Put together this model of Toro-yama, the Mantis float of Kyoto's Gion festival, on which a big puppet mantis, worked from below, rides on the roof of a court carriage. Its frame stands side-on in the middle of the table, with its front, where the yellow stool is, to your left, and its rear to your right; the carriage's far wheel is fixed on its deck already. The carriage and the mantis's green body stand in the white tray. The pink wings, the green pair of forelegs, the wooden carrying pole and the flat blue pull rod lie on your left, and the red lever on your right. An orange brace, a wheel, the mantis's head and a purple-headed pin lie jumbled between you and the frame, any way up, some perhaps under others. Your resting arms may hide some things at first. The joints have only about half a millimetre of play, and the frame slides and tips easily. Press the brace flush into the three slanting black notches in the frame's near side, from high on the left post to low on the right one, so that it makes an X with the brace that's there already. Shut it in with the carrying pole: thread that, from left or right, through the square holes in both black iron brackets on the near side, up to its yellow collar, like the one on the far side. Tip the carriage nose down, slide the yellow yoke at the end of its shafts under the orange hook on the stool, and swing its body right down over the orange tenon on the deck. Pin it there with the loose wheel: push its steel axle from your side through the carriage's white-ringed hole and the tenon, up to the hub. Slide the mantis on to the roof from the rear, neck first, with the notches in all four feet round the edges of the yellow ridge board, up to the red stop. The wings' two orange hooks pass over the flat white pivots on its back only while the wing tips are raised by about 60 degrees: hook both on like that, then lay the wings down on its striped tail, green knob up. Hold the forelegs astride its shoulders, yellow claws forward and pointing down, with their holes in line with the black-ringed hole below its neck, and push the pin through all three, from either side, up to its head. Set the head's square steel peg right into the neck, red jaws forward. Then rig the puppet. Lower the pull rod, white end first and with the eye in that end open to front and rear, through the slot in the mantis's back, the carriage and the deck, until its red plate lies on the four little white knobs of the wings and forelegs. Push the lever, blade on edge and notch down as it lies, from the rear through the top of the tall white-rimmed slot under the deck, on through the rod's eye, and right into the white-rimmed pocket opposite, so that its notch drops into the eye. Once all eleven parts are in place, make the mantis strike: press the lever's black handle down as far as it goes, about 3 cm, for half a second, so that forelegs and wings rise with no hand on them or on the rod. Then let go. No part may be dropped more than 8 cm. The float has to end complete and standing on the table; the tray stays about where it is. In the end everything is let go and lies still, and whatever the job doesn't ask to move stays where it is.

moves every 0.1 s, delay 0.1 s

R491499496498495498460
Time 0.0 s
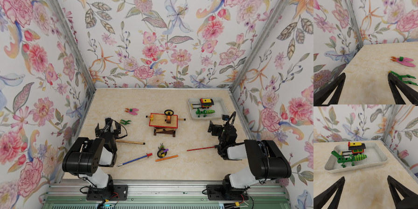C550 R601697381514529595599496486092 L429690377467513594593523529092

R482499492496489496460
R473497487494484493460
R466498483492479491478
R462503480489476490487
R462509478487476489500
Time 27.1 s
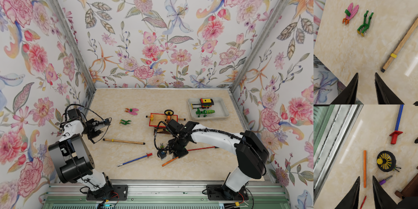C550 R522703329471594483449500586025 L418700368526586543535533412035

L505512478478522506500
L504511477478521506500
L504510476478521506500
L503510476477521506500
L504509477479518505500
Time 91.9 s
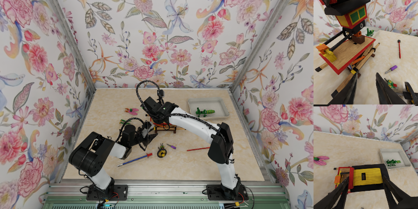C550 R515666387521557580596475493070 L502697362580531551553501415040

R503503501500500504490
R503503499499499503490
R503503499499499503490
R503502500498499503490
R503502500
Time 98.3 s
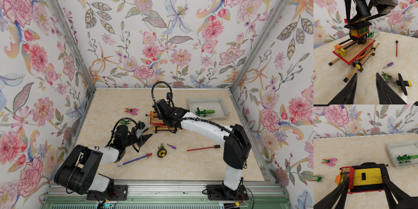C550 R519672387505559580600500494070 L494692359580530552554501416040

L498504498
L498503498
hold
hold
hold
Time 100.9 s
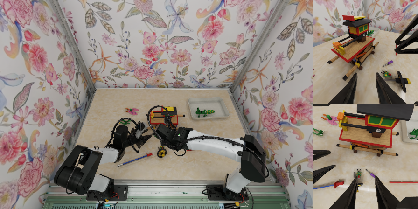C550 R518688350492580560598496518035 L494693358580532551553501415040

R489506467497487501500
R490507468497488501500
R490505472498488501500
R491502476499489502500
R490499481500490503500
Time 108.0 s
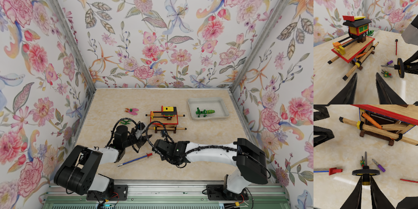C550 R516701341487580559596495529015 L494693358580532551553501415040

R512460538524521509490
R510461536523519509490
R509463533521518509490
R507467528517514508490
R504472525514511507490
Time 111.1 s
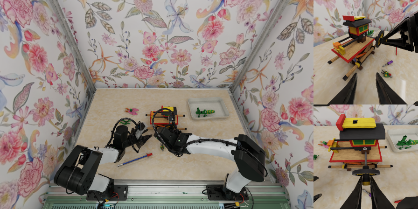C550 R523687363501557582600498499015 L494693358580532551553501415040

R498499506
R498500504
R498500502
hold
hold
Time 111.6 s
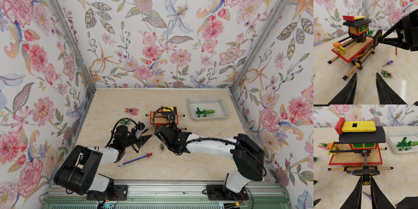C550 R523687365501556583600499499015 L494693358580532551553501415040

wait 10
R498501499
R497501498500499500490
R498501498
hold
hold
hold
hold
hold
hold
hold
hold
R501501501
R501501503
R501501503
R502502503
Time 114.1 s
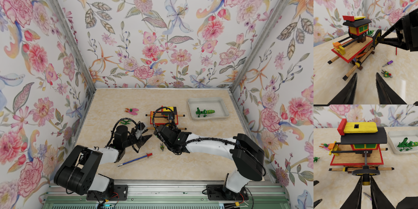C550 R522687365501555583600499500015 L494693358580532551553501415040

R502502503
R502502502
R502502502
R502502502
R501502502
R501502501
R501502501
R502501501
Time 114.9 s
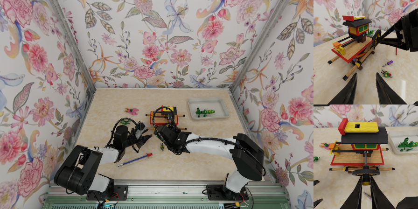C550 R522687365500555583600499500015 L494693358580532551553501415040

R502501501
hold
hold
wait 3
R500501501499500499507
R500500503
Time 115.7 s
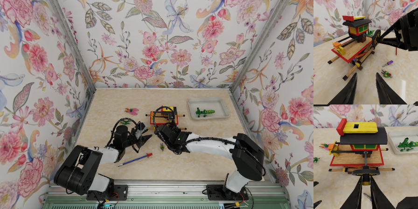C550 R522687366500555583600500500015 L494693358580532551553501415040

R500500505
R500499507
R500499508
R500500509
R499500509
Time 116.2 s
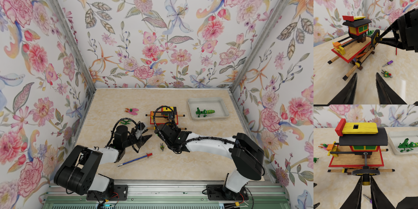C550 R522687367500555583600499500015 L494693358580532551553501415040

R499500510
R499500510
R499500510
R499500510
R499500510
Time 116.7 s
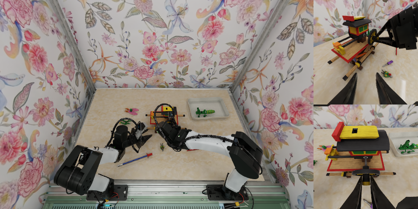C550 R522687370501555583600499500015 L494693358580532551553501415040

R499500511
R499500510
R499500511
R499500510
R499500511
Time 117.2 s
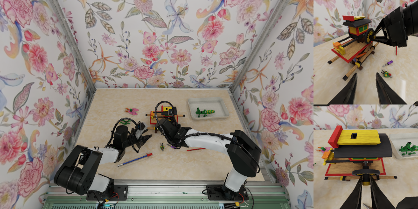C550 R522687374501555583600499500015 L494693358580532551553501415040

R499500511
R499500508
R499500505
R499500503
R499500503
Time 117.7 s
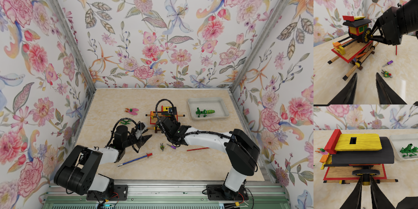C550 R522687376501555583600499500015 L494693358580532551553501415040

R499500503
R499500503
R500500500
hold
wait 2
R500500500500500500525 L491504512498495501492
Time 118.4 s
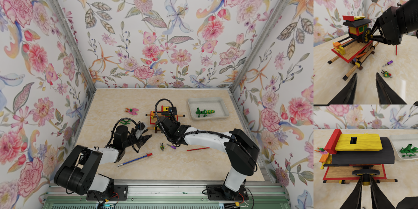C550 R522687376501556583600498500015 L494693358580532551553501415040

R500500500500500500525 L482507524496489502492
R500499500500500500515 L483508525496489503495
R499497499 L481510530495487504500
R499497499 L479512533494485504500
R499497499 L477514534493484504500
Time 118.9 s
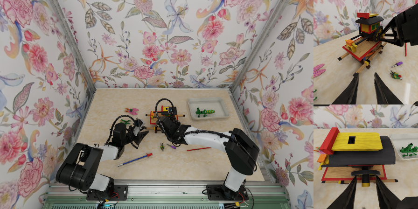C550 R523688376501557582600498500039 L488694366573534559562501422033

R499497499 L475516536492482504500
R499497499 L473516537492482504500
R500497500 L475515534492483504500
R500493493 L473516535492482504500
R499488485 L473516535492482504500
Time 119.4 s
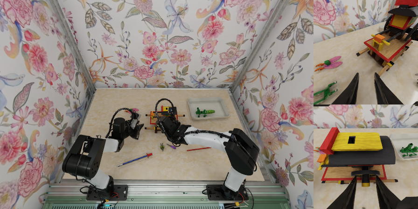C550 R523688376501557582600498500039 L479698379558541570577501436033

R499485482 L474517533492483504500
R505479478 L472517534492482504500
R513475479502502502500 L472518534492481504500
R518476481502503502500 L473517532492482504500
R531487481499503500485 L473518531492482504500
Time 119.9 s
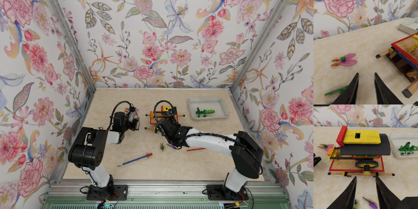C550 R522684370499558582600498502039 L471701393540548578588501453033

R542498481496503497485 L472518531492482504500
R548504482494503496492 L472519531492482504500
R544508498493503498500 L474519527492483504500
R539513513492502499500 L476518522492485503500
R533518520491500498500 L479517519493487503500
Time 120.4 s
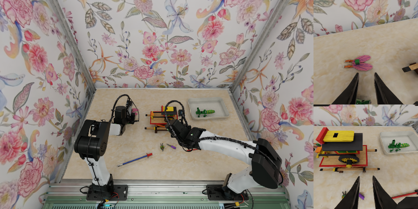C550 R536682366503561579600497498025 L462704406523553581595504471033

R527520523491497499500 L485514512494490502500
R522518525493495500500 L490513505495493501500
R520519527494495501500 L495511501495496500500
R521521528494494501500 L497510501496497500500
R521521527495494501500 L497509501496498500500
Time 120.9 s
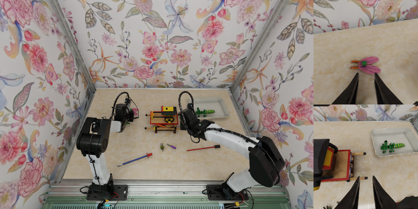C550 R550686377506568573600496495025 L458706409515556581598504478033

R522519527496493501500 L497508502497498500500
R523517526497493502500 L498507501
R524516525498492502500 L498506500
R524515524499492503500 L499503500
R525514522500492503500
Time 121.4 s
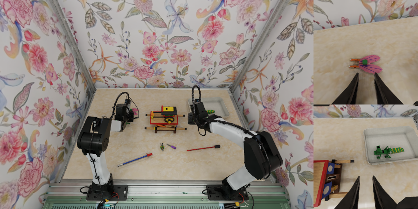C550 R564692388505572569600497497025 L458709409514559580598504480033

R526513521500492502500
R527512520501492502500
R526511519502492502500
R523509516503493502500
R519507513503493502500
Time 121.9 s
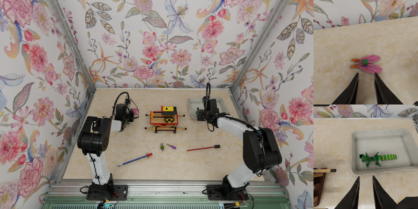C550 R578695396501572569600498500025 L458709410514559580598504480033

R514506511503493501500
R510507508502494501500
R508507506502494501500
R506505505502495501500
R506504505502496501500
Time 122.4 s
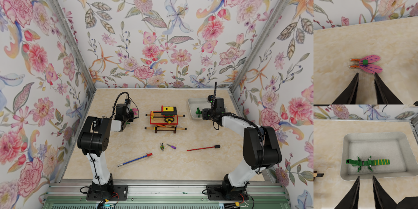C550 R586696400499571571600498503025 L458709410514559580598504480033

R505505504502496501500
R504506504502497501500
R505505504502497502500
R504505503501497502500
R502505502501497502500
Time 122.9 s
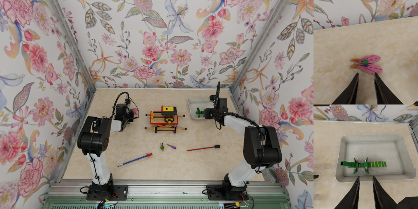C550 R589697401498570572600498504025 L458709410514559580598504480033

R499505501501497501500
R496504501501497501500
R496504501
R497504501
R497505501
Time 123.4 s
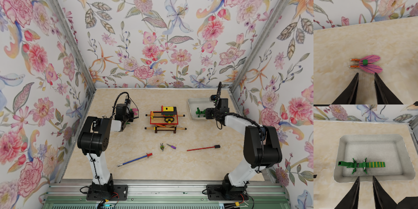C550 R590697402498570572600498505025 L458709410514559580598504480033

R497505500
R498504499
R500502499
hold
hold
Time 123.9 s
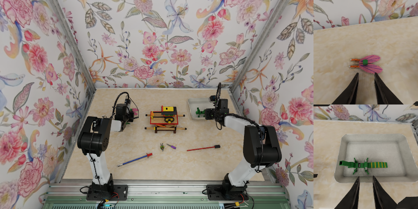C550 R589698402495569572600499507025 L458709410514559580598504480033

hold
hold
R499507506 L501505508
R498512512 L501509515
R498514515 L501510519
R498509517 L501507517
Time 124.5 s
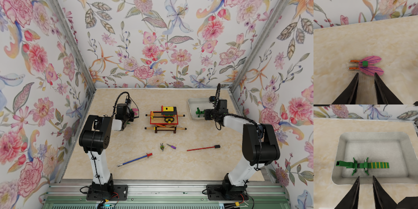C550 R589702402495571570600499507025 L458711412514560579598504480033

R498498520504501500500 L501503514
R498492521506501500500 L501501512
R498492517505501500500 L501500509
R498494514504501500500 L502501508
R499495514503502500500 L502501508502501500500
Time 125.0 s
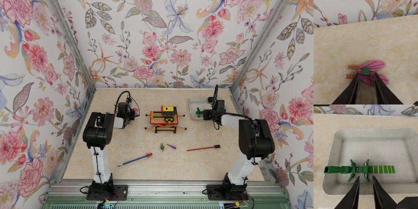C550 R589707406495571570600499507025 L458714416514559579598504480033

R499496515503502500500 L503502509
R499496515503502500500 L503503509
R499495512503501500500 L503500507
R499493510503501501500 L503499504
R499492508 L502499502
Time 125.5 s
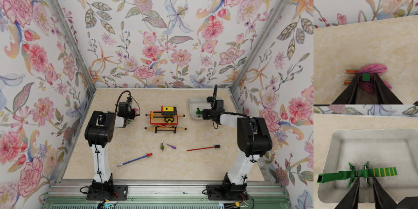C550 R589708408495571571600499507025 L459715419514559580598504480033

R499492508 L502499502
R498493507 L502499502
R498492507 L502498501
R499494506 L502498501
R500496504 L502499501
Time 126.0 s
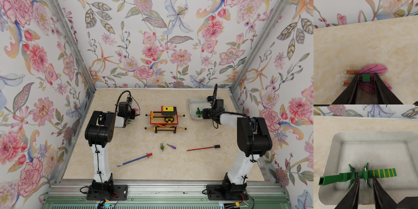C550 R589707409495570572600499507025 L459715419514559580598504480033

R500498502 L502499501
R499500500 L502499500
hold
hold
hold
